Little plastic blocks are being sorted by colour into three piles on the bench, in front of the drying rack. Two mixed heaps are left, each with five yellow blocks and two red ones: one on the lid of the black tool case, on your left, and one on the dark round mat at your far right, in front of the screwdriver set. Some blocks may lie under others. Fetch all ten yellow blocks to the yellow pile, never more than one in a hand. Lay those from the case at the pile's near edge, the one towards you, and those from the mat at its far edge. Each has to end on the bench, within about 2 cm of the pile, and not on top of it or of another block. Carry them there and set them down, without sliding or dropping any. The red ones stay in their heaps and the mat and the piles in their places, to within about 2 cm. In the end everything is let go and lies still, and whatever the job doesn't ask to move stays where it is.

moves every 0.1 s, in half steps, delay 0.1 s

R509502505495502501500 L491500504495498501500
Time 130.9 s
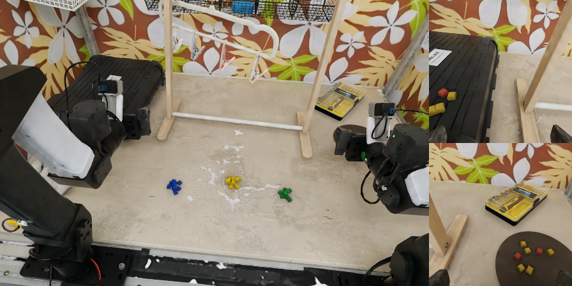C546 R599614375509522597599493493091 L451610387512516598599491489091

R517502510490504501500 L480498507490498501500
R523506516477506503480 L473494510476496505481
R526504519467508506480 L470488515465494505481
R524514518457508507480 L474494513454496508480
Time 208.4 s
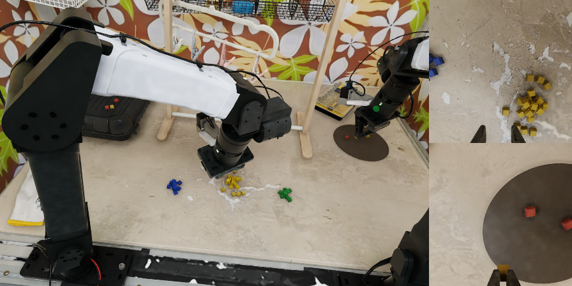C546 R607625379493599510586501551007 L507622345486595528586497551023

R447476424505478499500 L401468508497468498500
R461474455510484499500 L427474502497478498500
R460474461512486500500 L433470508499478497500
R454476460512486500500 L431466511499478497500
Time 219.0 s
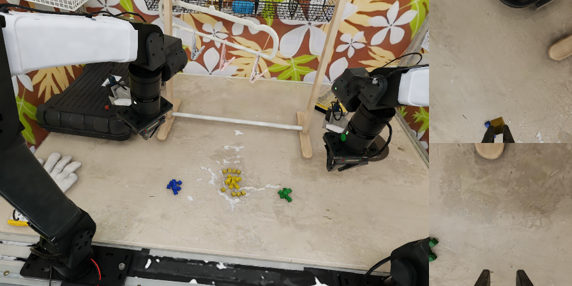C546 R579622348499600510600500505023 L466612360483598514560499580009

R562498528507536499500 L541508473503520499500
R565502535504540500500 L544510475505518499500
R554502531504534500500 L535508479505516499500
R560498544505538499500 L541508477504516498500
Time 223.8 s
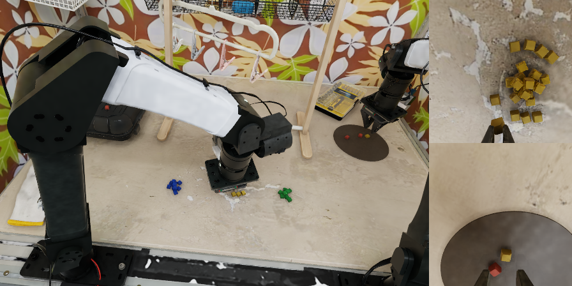C546 R625632396511599506542501409023 L514631339497597523597498526009

R502516501 L499530497
R505514503 L498532496
R505512503 L498526496
R506510501 L498520496
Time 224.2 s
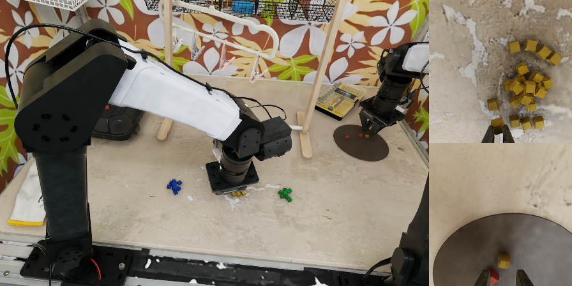C546 R625635395511599506542501409023 L514634339497597523597497525009

R506508501 L498516496
R504504500 L496514495
R504504500 L496514495
R503504499 L496514495
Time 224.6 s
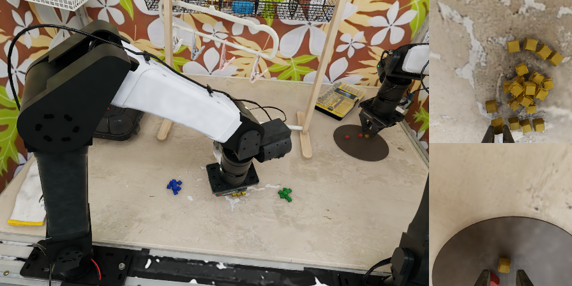C546 R625635395511599506542501409023 L515635339497597523597497525009

R504504498 L497510498
R503508499 L498510499
R503510499 L500510500
R500510500 L500510500
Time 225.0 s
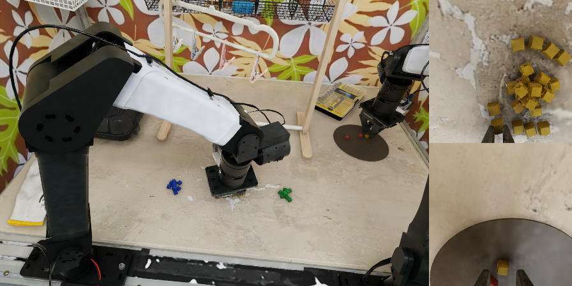C546 R626636395511599506542501409023 L514636339497597523597497526009

R500512500 L500510500
R500512500 L500508500
R499510502 L500506500
R499508502 L500504500
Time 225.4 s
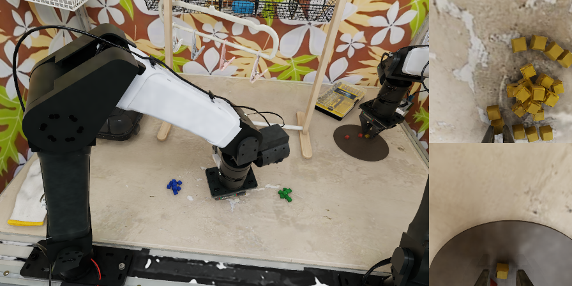C546 R626636395511599507542501409023 L514638339497597523597497526009

R498508499
R498508499
R498508499
R498508499
R498508499
R498506499
R498506499
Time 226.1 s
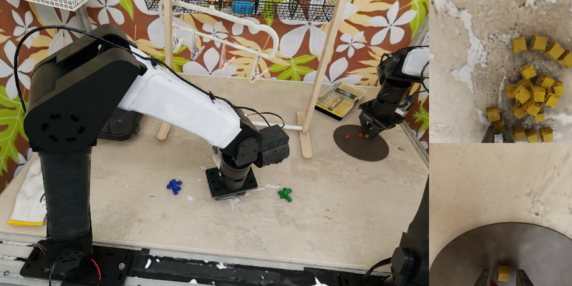C546 R626637395511599507542502409023 L514638339497597523597497526009

hold
hold
hold
hold
R500498500500500500482 L498500499499500502506
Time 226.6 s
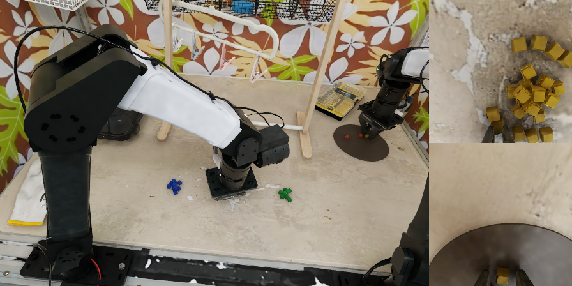C546 R626638395511599506542501409023 L514638339497597523597497526009

R500498500500500500482 L498500499499500502506
R499490502500500500492 L500492500
R500484504 L500484500
R501468507 L502468504
